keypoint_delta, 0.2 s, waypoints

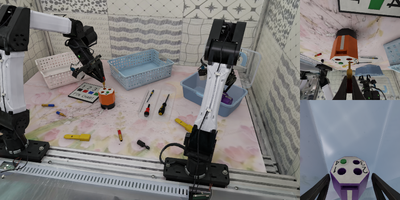R 306 581 843, 0 100 -1, 69 1 72, 79. L -205 510 854, 53 82 -19, 32 2 95, 10. Camera 638, 0 59 81, 100 0 0

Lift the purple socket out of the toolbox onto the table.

R499514500502500502498501494 L500500500497500491504500510
